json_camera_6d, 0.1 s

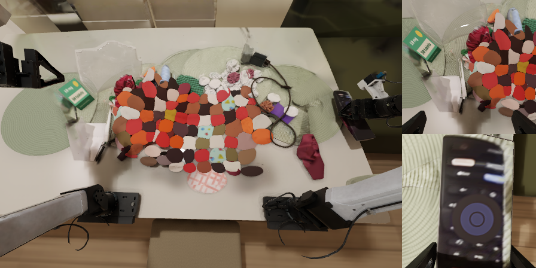R 573 -79 565, -4 6 100, 100 -1 4, 73. L -355 -123 318, 1 -12 99, 100 3 -1, 95. Camera 559, -1 -35 -94
{"right": {"position": [0.573, -0.079, 0.565], "rotation": [-0.009, -0.998, 0.056, 0.999, -0.007, 0.038], "gripper": 0.073}, "left": {"position": [-0.355, -0.123, 0.318], "rotation": [0.028, -0.992, -0.124, 1.000, 0.029, -0.009], "gripper": 0.095}}

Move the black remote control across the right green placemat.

{"right": {"position": [0.576, -0.089, 0.545], "rotation": [-0.021, -0.999, 0.026, 1.000, -0.021, 0.004], "gripper": 0.062}, "left": {"position": [-0.355, -0.123, 0.318], "rotation": [0.028, -0.992, -0.124, 1.000, 0.029, -0.009], "gripper": 0.095}}
